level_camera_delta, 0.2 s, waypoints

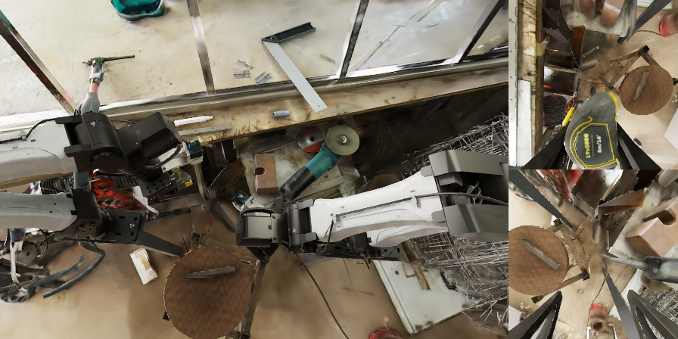R 25 701 121, -26 94 22, 65 1 76, 90. L -197 619 218, 18 98 8, 41 0 -91, 55. Camera 823, 0 93 37, 100 0 0

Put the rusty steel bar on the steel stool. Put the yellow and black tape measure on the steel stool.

R528491532502528499501 L505507482500507500459
